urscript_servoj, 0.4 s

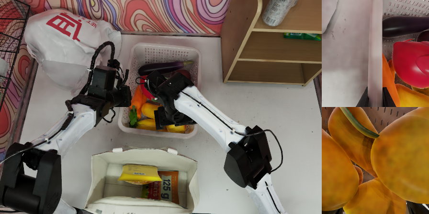R joints 44 138 126 -84 3 34, 326 -2 69, -3 -10 -99, 17 -98 9, 81. L joints -14 100 63 -15 8 -16, 425 174 92, 55 -27 -79, -8 -96 28, 15. Camera 32 44 905, 39 1 -92, 4 -100 1
servoj([0.7715, 2.4076, 2.2008, -1.4621, 0.0511, 0.5864]) # right
rq_move(24) # right
servoj([-0.2506, 1.7440, 1.0912, -0.2605, 0.1375, -0.2814]) # left
rq_move(213) # left

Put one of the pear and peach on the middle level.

servoj([0.7701, 2.3906, 2.1538, -1.4259, 0.0504, 0.5877]) # right
rq_move(41) # right
servoj([-0.2513, 1.7440, 1.0919, -0.2622, 0.1356, -0.2801]) # left
rq_move(228) # left
